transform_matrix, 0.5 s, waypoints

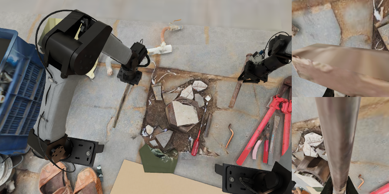R 423 -351 148, -9 29 -95, -24 -93 -27, 21. L 347 183 147, 3 14 -99, -18 -97 -14, 21. Camera 59 1 887, 28 12 -95, 16 -98 -8
right matrix: 0.967 -0.240 -0.087 0.423 -0.205 -0.934 0.293 -0.351 -0.152 -0.265 -0.952 0.148; gripper: 0.021
left matrix: 0.982 -0.185 0.033 0.347 -0.188 -0.972 0.140 0.183 0.006 -0.144 -0.990 0.147; gripper: 0.021

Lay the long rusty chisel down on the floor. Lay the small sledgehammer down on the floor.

right matrix: 0.886 -0.418 -0.203 0.420 -0.409 -0.908 0.088 -0.396 -0.221 0.005 -0.975 0.034; gripper: 0.000
left matrix: 0.977 -0.211 -0.009 0.333 -0.194 -0.912 0.362 0.232 -0.084 -0.352 -0.932 0.039; gripper: 0.000
